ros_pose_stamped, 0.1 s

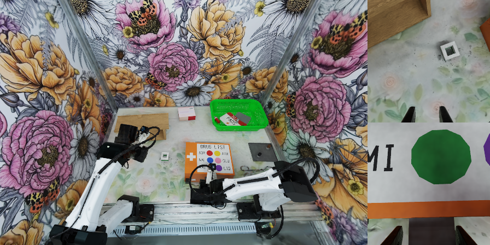R 119 -68 78, 61 -3 -79, -9 -100 -4, 57. L 228 254 217, 48 -14 -86, -39 -92 -7, 27. Camera -155 65 881, 65 -2 -76, -2 -100 0
right_pose: {position: {x: 0.1187, y: -0.0681, z: 0.0784}, orientation: {x: -0.945, y: 0.049, z: -0.322, w: 0.002}}
right_gripper: {position: 0.0570}
left_pose: {position: {x: 0.2279, y: 0.2544, z: 0.2169}, orientation: {x: 0.945, y: -0.200, z: 0.260, w: 0.019}}
left_gripper: {position: 0.0268}

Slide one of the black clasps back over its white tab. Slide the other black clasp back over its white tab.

right_pose: {position: {x: 0.1092, y: -0.0782, z: 0.1034}, orientation: {x: -0.938, y: 0.033, z: -0.344, w: -0.027}}
right_gripper: {position: 0.0582}
left_pose: {position: {x: 0.2183, y: 0.2334, z: 0.2019}, orientation: {x: 0.928, y: -0.235, z: 0.287, w: -0.023}}
left_gripper: {position: 0.0000}
